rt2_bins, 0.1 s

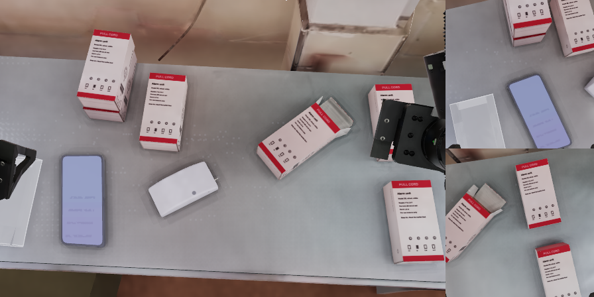R 273 -249 251, 45 -7 -89, -17 -99 0, 94. L 246 291 228, 49 -23 -84, -30 -95 8, 85. Camera 57 -6 801, 32 1 -95, 3 -100 0

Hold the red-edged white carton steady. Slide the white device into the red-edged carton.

0 129 138 122 127 127 122 0 126 121 120 126 124 119 27
